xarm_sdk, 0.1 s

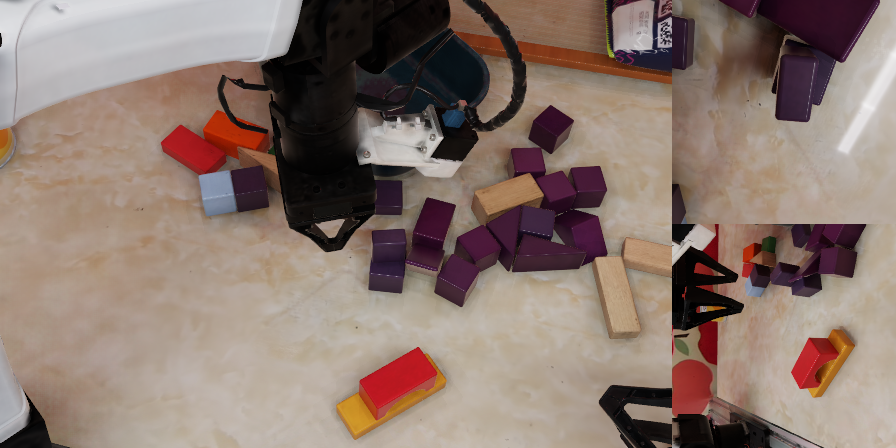R 109 -128 164, 51 73 -46, -4 -51 -86, 44. L 256 109 105, 0 -6 -100, -92 -40 2, 47. Camera -128 10 699, 53 13 -84, 24 -97 0
right.set_servo_cartesian([109.4, -128.1, 163.8, -118.2, -13.3, -28.0])
right.set_gripper_position(404)
left.set_servo_cartesian([255.7, 109.3, 105.1, 178.8, -2.9, -66.5])
left.set_gripper_position(424)

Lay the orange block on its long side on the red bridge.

right.set_servo_cartesian([109.4, -128.1, 163.9, -118.1, -13.4, -28.0])
right.set_gripper_position(402)
left.set_servo_cartesian([275.9, 133.5, 115.8, 178.8, -6.1, -75.2])
left.set_gripper_position(436)
